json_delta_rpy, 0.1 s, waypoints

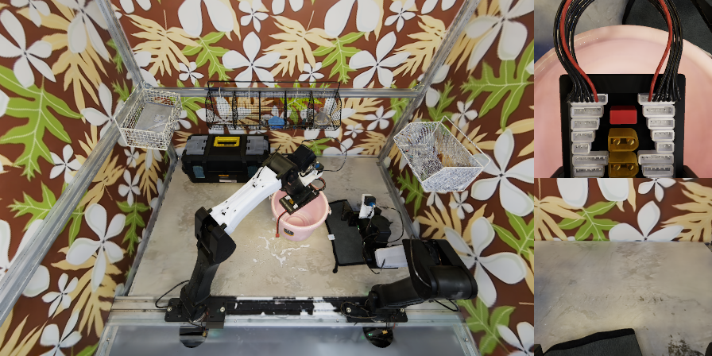R 360 -302 118, 98 -1 -21, -1 -100 1, 93. L 328 -55 232, 23 -35 -91, -82 -57 1, 66. Camera -116 65 882, 63 0 -78, 0 -100 0

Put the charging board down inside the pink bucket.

{"left": {"position": {"x": 2.7, "y": -6.4, "z": -57.1}, "rotation": {"roll": -1.4, "pitch": -1.3, "yaw": -0.2}, "grip": 0.27}}
